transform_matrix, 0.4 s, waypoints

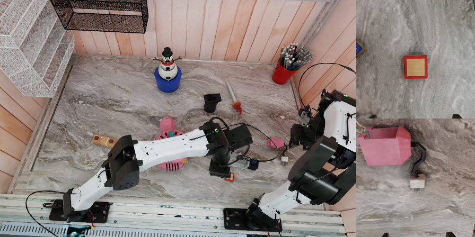R 240 -464 123, -9 1 -100, -13 -99 0, 47. L 156 -201 91, -7 -32 -94, -98 22 0, 60. Camera -91 -30 853, 50 1 -86, 4 -100 2
right matrix: 0.987 -0.134 -0.086 0.240 -0.134 -0.991 0.008 -0.464 -0.086 0.004 -0.996 0.123; gripper: 0.047
left matrix: -0.206 -0.976 -0.072 0.156 -0.921 0.218 -0.323 -0.201 0.331 0.000 -0.944 0.091; gripper: 0.060

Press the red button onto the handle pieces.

right matrix: 0.993 -0.107 -0.059 0.238 -0.107 -0.994 0.009 -0.465 -0.060 -0.003 -0.998 0.115
left matrix: -0.207 -0.976 -0.072 0.156 -0.920 0.219 -0.326 -0.202 0.333 -0.001 -0.943 0.092
